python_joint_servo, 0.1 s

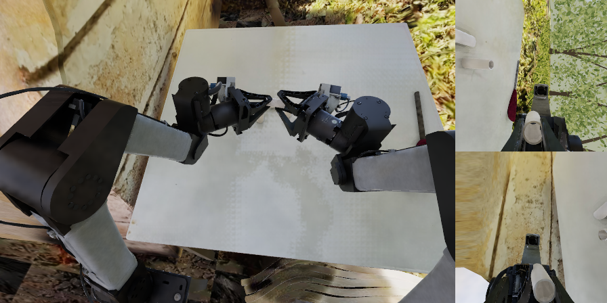R joints 11 112 43 67 -44 90, 427 -24 147, 57 82 -3, -3 -1 -100, 44. L joints -13 111 47 55 43 -86, 431 11 138, 55 -83 -12, 9 -8 99, 18. Camera 58 3 553, 47 16 -87, 18 -98 -8
right.servo_j([0.199, 1.957, 0.758, 1.165, -0.769, 1.569])
right.gripper.move(0.044)
left.servo_j([-0.233, 1.933, 0.814, 0.962, 0.744, -1.495])
left.gripper.move(0.018)

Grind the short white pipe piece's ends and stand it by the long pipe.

right.servo_j([0.076, 1.923, 0.720, 1.186, -0.882, 1.574])
left.servo_j([-0.211, 1.860, 0.902, 0.693, 0.780, -1.213])
left.gripper.move(0.004)
